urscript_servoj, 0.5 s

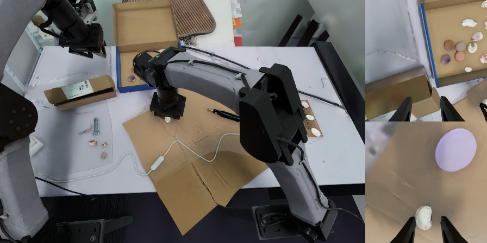R joints 44 140 118 -68 1 57, 340 15 18, 0 0 -100, -25 -97 0, 36. L joints -9 134 139 -80 3 -4, 499 227 155, 23 -7 -97, -11 -99 5, 39. Camera 61 7 564, 42 -6 -90, -7 -100 3
servoj([0.7597, 2.4377, 2.0614, -1.1867, 0.0130, 1.0029]) # right
rq_move(156) # right
servoj([-0.1546, 2.3434, 2.4184, -1.3899, 0.0448, -0.0624]) # left
rq_move(147) # left

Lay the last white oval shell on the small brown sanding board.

servoj([0.7598, 2.4522, 2.0716, -1.1793, 0.0134, 1.0028]) # right
rq_move(186) # right
rq_move(151) # left
